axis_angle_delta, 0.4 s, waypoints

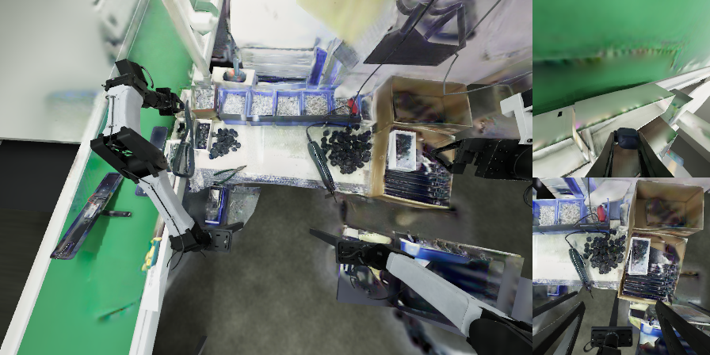R 280 -352 321, 49 1 -87, 1 -100 0, 95. L 564 502 67, 48 -16 -86, 88 2 48, 30. Camera 122 55 642, 23 5 -97, 8 -100 -3

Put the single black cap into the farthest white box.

right position: 0.0 0.0 0.0
left position: 1.3 -0.2 -2.3; rotation: -0.73 -0.61 0.31 1.0; gripper: 0.0
